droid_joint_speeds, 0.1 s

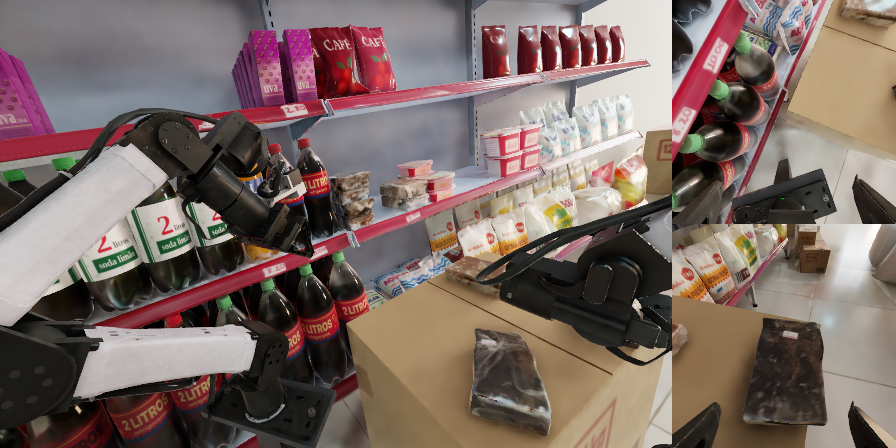R joints 59 71 29 -42 65 83, 219 -229 510, 80 -42 -43, -46 -89 2, 88. L joints -18 36 66 -85 0 0, 120 263 657, 55 -17 -82, -30 -95 0, 92. Camera -252 -8 827, 87 40 -30, 36 -92 -18

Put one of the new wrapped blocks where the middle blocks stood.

[-0.14, -0.14, -0.14, 0.21, -0.02, -0.29, 0.03, 0.00, 0.00, 0.00, 0.00, 0.00, 0.00, 0.00]
